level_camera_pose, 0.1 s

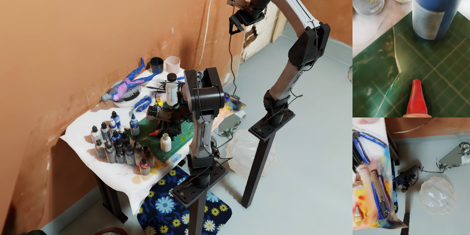R 248 716 1132, -30 90 33, 74 0 67, 92. L -67 996 833, -67 74 -6, -8 1 100, 38. Camera 1018, 0 74 67, 100 0 0
R562679533470590533574500567092 L483749458433574494492501600038

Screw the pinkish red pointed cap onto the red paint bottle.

L483749459433574494493501600039
